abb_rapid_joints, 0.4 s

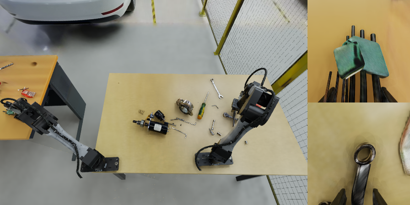R joints -37 112 72 -48 -1 -9, 285 -521 22, 3 -1 -100, -46 -89 -1, 34. L joints 54 144 95 18 -17 -10, 335 856 15, 24 83 -50, 96 -29 -1, 55. Camera -185 38 957, 52 -3 -86, -5 -100 1
T_ROB_R: MoveAbsJ [-36.5,112.1,72.0,-47.9,-0.6,-9.5], vmax, fine, tool0;
T_ROB_R: g_MoveTo 34.2;
T_ROB_L: MoveAbsJ [54.3,144.2,94.7,17.6,-16.7,-9.6], vmax, fine, tool0;
T_ROB_L: g_MoveTo 55.2;

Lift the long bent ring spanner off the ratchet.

T_ROB_R: MoveAbsJ [-36.5,112.1,72.0,-47.9,-0.7,-9.4], vmax, fine, tool0;
T_ROB_R: g_MoveTo 0.0;
T_ROB_L: MoveAbsJ [54.3,144.1,95.2,16.9,-16.8,-9.6], vmax, fine, tool0;
T_ROB_L: g_MoveTo 73.9;
